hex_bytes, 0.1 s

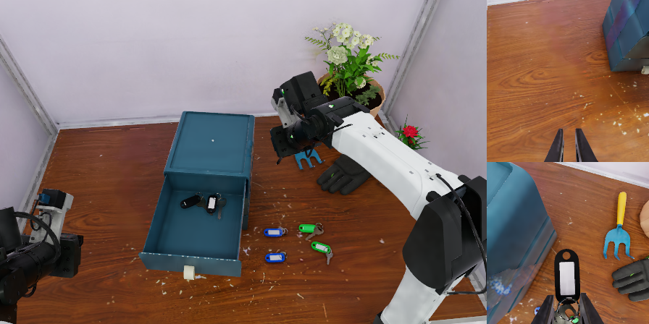R 96 566 542, -22 81 54, 93 0 37, 22. L -327 586 298, 8 70 71, 99 0 -11, 13. Camera 776, 0 76 65, 100 0 0

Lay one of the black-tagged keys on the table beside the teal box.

7D48138757F47ED80FFFF800800800800800800DE6
